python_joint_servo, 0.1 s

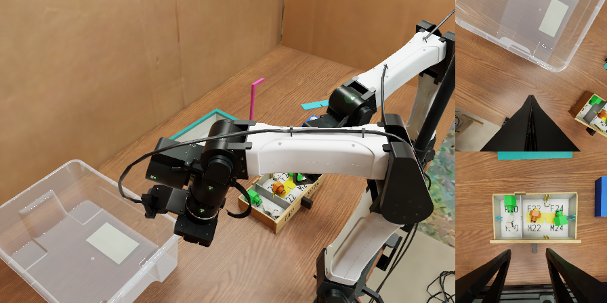R joints 65 98 74 -57 18 67, 198 38 130, 34 0 -94, -6 -100 -2, 54. L joints 28 80 74 -67 1 1, 261 384 204, 26 12 -96, 45 -89 1, 0. Camera -44 666 779, 46 -60 -66, -79 -61 0
right.servo_j([1.133, 1.710, 1.297, -1.002, 0.315, 1.176])
right.gripper.move(0.054)
left.servo_j([0.486, 1.391, 1.287, -1.175, 0.015, 0.009])
left.gripper.move(0.000)

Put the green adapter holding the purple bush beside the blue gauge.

right.servo_j([1.104, 1.850, 1.367, -0.927, 0.382, 1.130])
right.gripper.move(0.046)
